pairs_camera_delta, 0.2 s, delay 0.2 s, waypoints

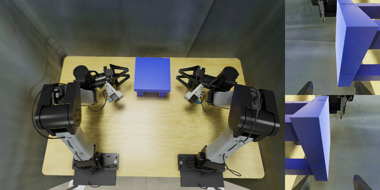R 165 -89 709, -96 -27 10, -1 -34 -94, 60. L -70 -95 715, 96 -26 10, -1 34 94, 59. Camera 781, 0 -33 -94

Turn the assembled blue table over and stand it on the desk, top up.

R: position x=+8 y=-11 z=-2 rotation rx=-1.3 ry=+0.8 rz=+3.3 grip=+1 | L: position x=-8 y=-6 z=-4 rotation rx=-1.2 ry=-0.7 rz=-2.6 grip=+1
